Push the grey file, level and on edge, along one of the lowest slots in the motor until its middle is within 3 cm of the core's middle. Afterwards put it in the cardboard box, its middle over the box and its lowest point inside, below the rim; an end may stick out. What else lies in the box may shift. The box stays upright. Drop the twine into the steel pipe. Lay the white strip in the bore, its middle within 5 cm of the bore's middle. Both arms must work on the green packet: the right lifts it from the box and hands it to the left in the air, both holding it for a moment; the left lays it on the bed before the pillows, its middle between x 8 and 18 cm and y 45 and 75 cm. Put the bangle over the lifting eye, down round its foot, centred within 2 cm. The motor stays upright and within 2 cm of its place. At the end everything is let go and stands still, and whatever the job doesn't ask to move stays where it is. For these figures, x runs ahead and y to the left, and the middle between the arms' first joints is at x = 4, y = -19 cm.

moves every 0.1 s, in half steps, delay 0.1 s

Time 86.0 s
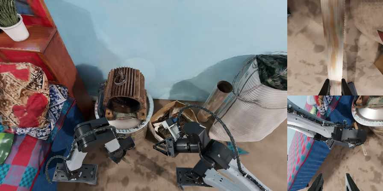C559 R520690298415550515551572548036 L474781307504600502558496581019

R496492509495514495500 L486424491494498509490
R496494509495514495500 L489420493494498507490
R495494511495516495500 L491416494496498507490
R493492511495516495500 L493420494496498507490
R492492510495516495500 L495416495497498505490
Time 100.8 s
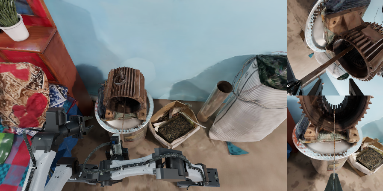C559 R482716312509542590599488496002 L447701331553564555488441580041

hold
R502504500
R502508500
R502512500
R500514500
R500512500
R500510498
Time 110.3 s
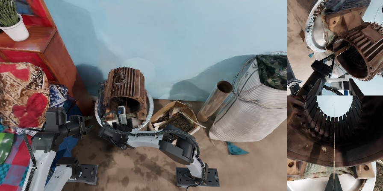C559 R485720348507541591599487498002 L447701331553564555488441580041

R492462425505504503499
R492464416505502503499
R492466408
R503466411506506499499
R514468417507508495499
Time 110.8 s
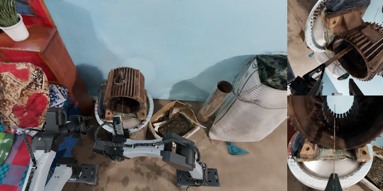C559 R480715331503542590600491501002 L447701331553564555488441580041

R520472420508510493499
R529480423509506488499
R535488424507504485499
R545490428506498481499
R549486429506494483499
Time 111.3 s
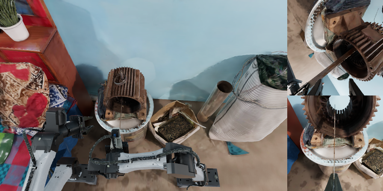C559 R482710312501544590600494502002 L447701331553564555488441580041

R552480432501490486499
R558472431498486489499
R564464434493486496499
R563462436490488500499
R566466441483490504499
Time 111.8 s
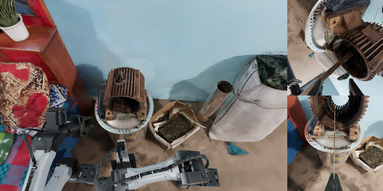C559 R489705299491548587599498512002 L447701331553564555488441580041

R569468446480492506499
R577472449475492509499
R579474450473490510499
R582482453471490510499
R582488453469488510499
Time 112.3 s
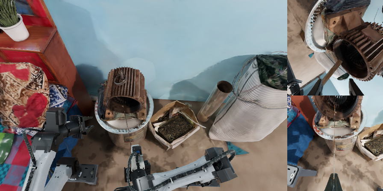C559 R500696287474561575597516520002 L447701331553564555488441580041

R584496461468492507499
R587500466466494505499
R591508479467498501499
R595514488468502497499
R590526508475510490499
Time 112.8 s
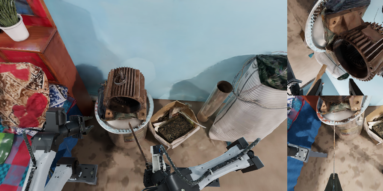C559 R515693281461573556592535519002 L447701331553564555488441580041

R585534521483514484499
R576548537495520476499
R571556551504524472499
R567558558511528470499
R566556562515528469499
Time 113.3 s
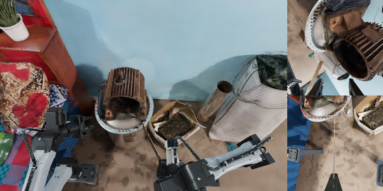C559 R528700287471579553595531506002 L447701331553564555488441580041

R569550560515528469499
R571546561517528469499
R567542558517526471499
R565542557519524471499
R542540552520520474499
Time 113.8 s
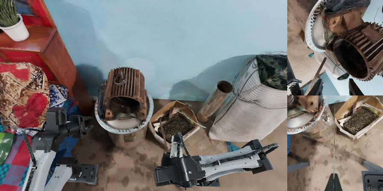C559 R540712297494580560598517487002 L447701331553564555488441580041

R520540548519514478499
R488542544518508482499
R468546544518506484499
R456548543518502485499
R449552544517502487499
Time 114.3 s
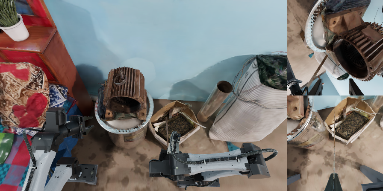C559 R537721303503578563598511481002 L447701331553564555488441580041

R455556547519502488499
R458560550519502488499
R466562552519502488499
R470564553517502489499
R478566554517502489499
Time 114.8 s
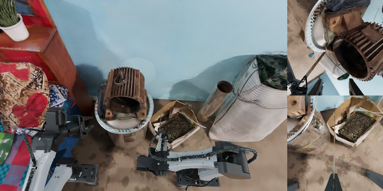C559 R528734310507575566597509479002 L447701331553564555488441580041

R484568556517502487499
R492572556518502485499
R498572555518504485499
R506574555518504485499
R513572554518504485499
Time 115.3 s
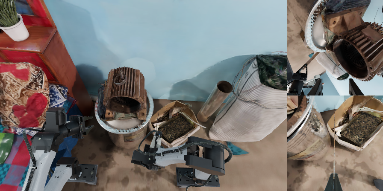C559 R524749319512572568597507476002 L447701331553564555488441580041

R521572552518504485499
R528572549518504485499
R537572547518506485499
R541572544516506485499
R550568542516506483499
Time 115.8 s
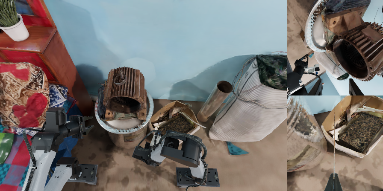C559 R529766327518568571596504472002 L447701331553564555488441580041

R555566539516506483499
R562564534516508483499
R565562529516508483499
R562560524514508485499
R559556519511506486499
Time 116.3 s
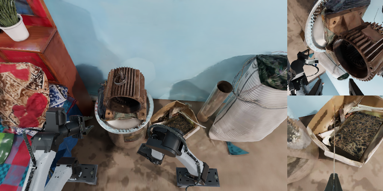C559 R538780333524565572595501468002 L447701331553564555488441580041

R544538514509504488499
R537536510507504489499
R531534507505504489499
R534542503503506486499
R534532502501506486499
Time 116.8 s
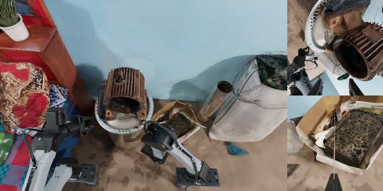C559 R540787335525564573594502466002 L447701331553564555488441580041

R533530499501504488499
R531526497499504487499
R534532493497504487499
R532532493497504487499
R533534491495504487499
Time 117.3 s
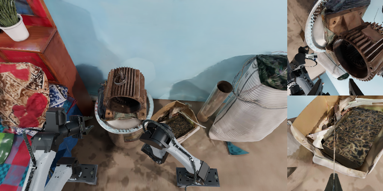C559 R541789336525564573594503465002 L447701331553564555488441580041

R533536489495504487499
R533534489495502487499
R534528487495502487499
R532522487495502487499
R529518488494502489499
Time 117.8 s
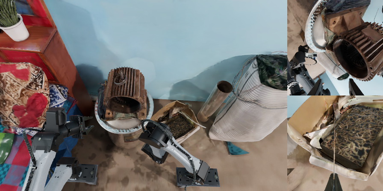C559 R542792336526564573593503464002 L447701331553564555488441580041

R530518486494502489499
R530518486494502489499
R525516487496502489499
R518510492498502491499
R513504497499502494499
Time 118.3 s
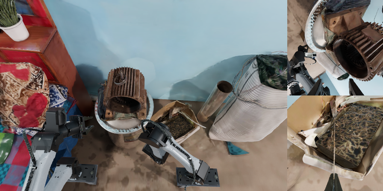C559 R544794336528564572593500464002 L447701331553564555488441580041

R511502496
R509500496
R509500496
R507500497
R507500497
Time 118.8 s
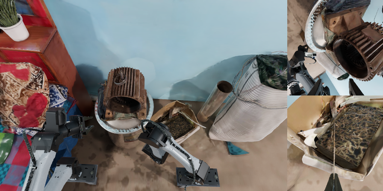C559 R544794336529564571593499464002 L447701331553564555488441580041

R505500497
hold
hold
hold
hold
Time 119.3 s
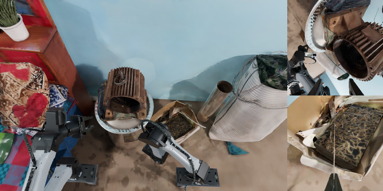C559 R544794336530563571593498463002 L447701331553564555488441580041

hold
hold
R500502500500498500540
R500502500500498500540
R498500500500498500530
R493498505502498502506
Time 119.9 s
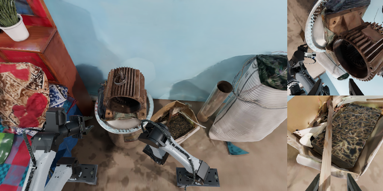C559 R546794335531564571593496463044 L447701331553564555488441580041

R490496506
R490496506
R491496504
R493498505
R494486499
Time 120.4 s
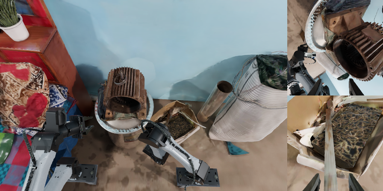C559 R545794335530564571593497463045 L447701331553564555488441580041

R495476493
R500454484496500499500
R501436478494502499500
R509426477484502497508
R524428475475502492508
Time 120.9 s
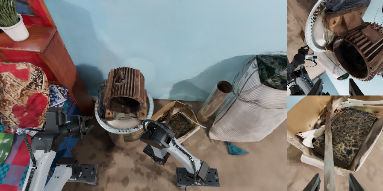C559 R545785333530564571593496464049 L447701331553564555488441580041

R546444477460502485505
R559458482449500480500
R569470483441498479500
R566474480436492482500
R561476477433486487500
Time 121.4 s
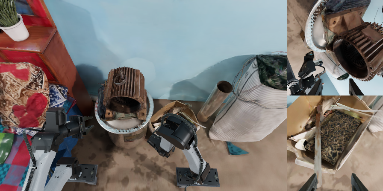C559 R555773334537576554591482462053 L447701331553564555488441580041

R559476476432484491500
R554478479431482499500
R547478484433480506500
R542478487435478514500
R538478488438476521500
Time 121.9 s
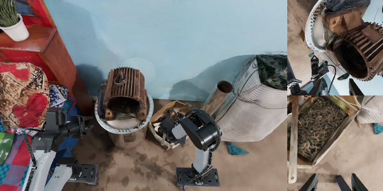C559 R569768335538589525591469473053 L447701331553564555488441580041

R535480489443476528500
R532480493445476535500
R530480496452474543500
R528482502459474548500
R526488502466474554500
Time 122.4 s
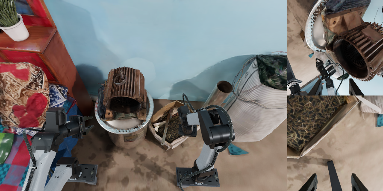C559 R583764338519598500597482487053 L447701331553564555488441580041

R524494501469474559500
R524498503476474562500
R522498511484476564500
R521500517495478567500
R520500521504480566500
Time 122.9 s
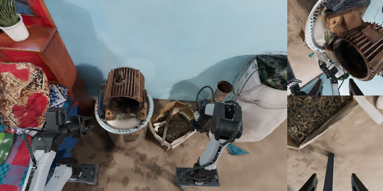C559 R596766342489599490599510495053 L447701331553564555488441580041

R520502523512482566500
R521504527518484566500
R522506529527488563500
R524506532532492560500
R526508532539494556500
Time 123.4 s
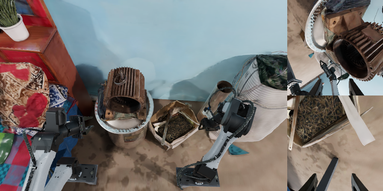C559 R607770347463593499593537501053 L447701331553564555488441580041

R529508535544496553500
R528508533547500545500
R522504529544502541500
R514500528542502534500
R502492529531500527500
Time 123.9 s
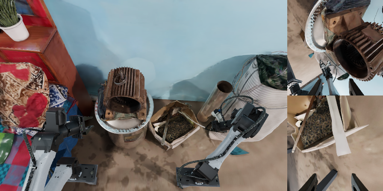C559 R619776350446582520584553511053 L447701331553564555488441580041

R498490526528502523500
R497488524526502522500
R500492520524504522500
R502494517522506521500
R500492516520506521500
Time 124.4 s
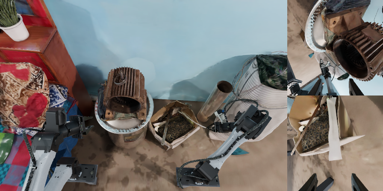C559 R621778352442577528582555517053 L447701331553564555488441580041

R500490518520506519500
R500490520520506519500
R500490518518506518500
R497490516515504518500
R491486514511504517500
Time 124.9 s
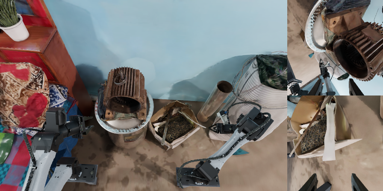C559 R624779353441573534581556520053 L447701331553564555488441580041

R487484513509504516500
R483482513509504516500
R483482511507504516500
R483482511507504516500
R486486509505504513500
